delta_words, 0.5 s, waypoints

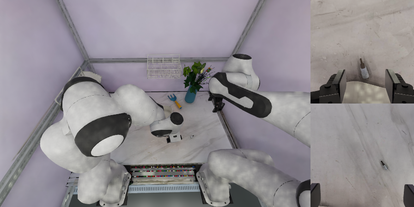R 356 574 455, 0 100 1, 0 1 -100, 85. L 94 814 371, -4 98 19, -97 1 -23, 42. Camera 893, 0 77 63, 100 0 0

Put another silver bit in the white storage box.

L left 1 down 57 away 13 tipleft 1
